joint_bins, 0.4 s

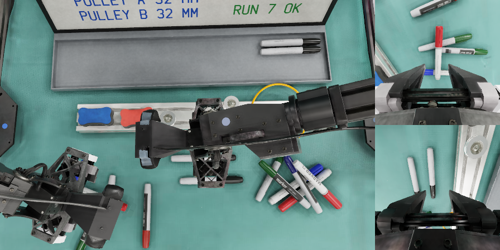R joints 8 23 3 -1 66 7, -56 -37 80, 2 -2 -100, 100 1 2, 46. L joints -30 -3 41 3 45 -12, -143 200 76, -4 -12 -99, -94 33 -1, 45. Camera -130 1 681, 20 0 -98, 0 -100 -1

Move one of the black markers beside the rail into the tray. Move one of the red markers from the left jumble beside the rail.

129 134 125 130 124 129 179 126 126 132 128 126 127 177
